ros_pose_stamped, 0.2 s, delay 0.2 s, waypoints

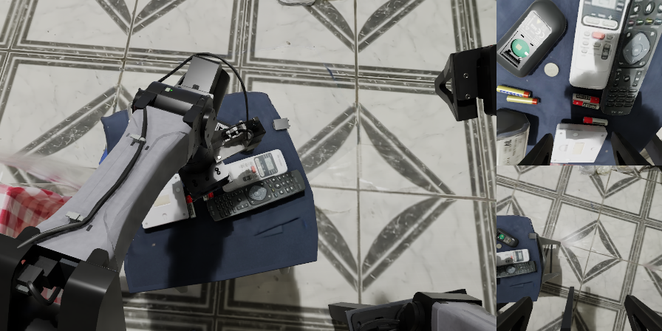R 283 -275 321, 48 -2 -87, 1 -100 3, 92. L 306 73 72, 2 -2 -100, -95 -32 -1, 60. Camera 97 31 716, 31 -5 -95, -17 -98 0
right_pose: {position: {x: 0.2833, y: -0.2753, z: 0.3208}, orientation: {x: 0.968, y: 0.010, z: 0.250, w: 0.013}}
right_gripper: {position: 0.0920}
left_pose: {position: {x: 0.3057, y: 0.0734, z: 0.0723}, orientation: {x: 0.812, y: -0.583, z: 0.016, w: 0.003}}
left_gripper: {position: 0.0596}

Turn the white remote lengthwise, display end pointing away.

left_pose: {position: {x: 0.3128, y: 0.0581, z: 0.0552}, orientation: {x: 0.778, y: -0.628, z: 0.007, w: 0.000}}
left_gripper: {position: 0.0594}
